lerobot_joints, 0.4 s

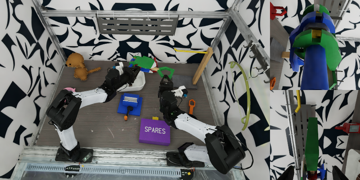R joints 34 71 30 38 37 92, 362 -184 257, 100 -6 -4, -4 0 -100, 55. L joints -35 105 63 40 10 -90, 433 -33 261, 71 -70 -3, 2 -2 100, 12. Camera -169 -36 925, 56 2 -82, 4 -100 0
{"right_j1.pos": 33.8, "right_j2.pos": 70.7, "right_j3.pos": 30.4, "right_j4.pos": 38.1, "right_j5.pos": 37.2, "right_j6.pos": 91.9, "right_grip.pos": 60, "left_j1.pos": -34.6, "left_j2.pos": 104.6, "left_j3.pos": 62.8, "left_j4.pos": 39.6, "left_j5.pos": 10.2, "left_j6.pos": -89.8, "left_grip.pos": 13}

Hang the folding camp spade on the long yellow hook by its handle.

{"right_j1.pos": 29.8, "right_j2.pos": 76.5, "right_j3.pos": 33.6, "right_j4.pos": 41.6, "right_j5.pos": 31.9, "right_j6.pos": 92.9, "right_grip.pos": 62, "left_j1.pos": -34.6, "left_j2.pos": 104.6, "left_j3.pos": 62.8, "left_j4.pos": 39.6, "left_j5.pos": 10.2, "left_j6.pos": -89.8, "left_grip.pos": 0}
